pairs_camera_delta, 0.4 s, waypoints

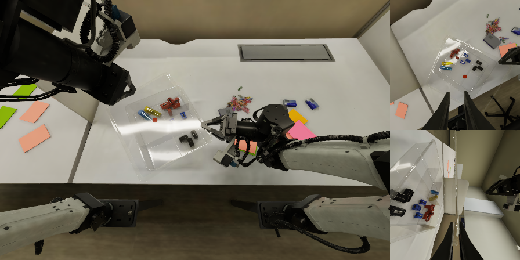R 30 -13 446, -98 -13 14, -9 -30 -95, 10. L -156 -97 327, 18 -4 98, 86 49 -14, 25. Camera 554, -1 -41 -91

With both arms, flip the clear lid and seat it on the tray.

R: position x=+6 y=-18 z=+10 rotation rx=+3.0 ry=+2.7 rz=+5.2 grip=-10 | L: position x=+0 y=+10 z=+0 rotation rx=-3.8 ry=+1.4 rz=-5.1
